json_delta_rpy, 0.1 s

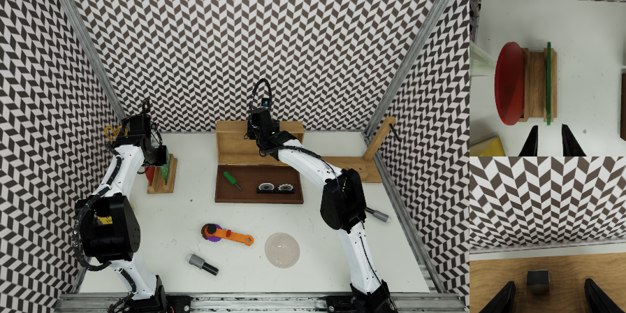R 584 -39 212, 89 -5 -45, -6 -100 0, 70. L 443 346 175, 49 3 -87, 5 -100 -1, 25. Camera -119 57 879, 63 1 -77, 0 -100 -2

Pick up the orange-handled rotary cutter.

{"right": {"position": {"x": -0.3, "y": -0.5, "z": 0.4}, "rotation": {"roll": 0.0, "pitch": -0.2, "yaw": -0.1}}}
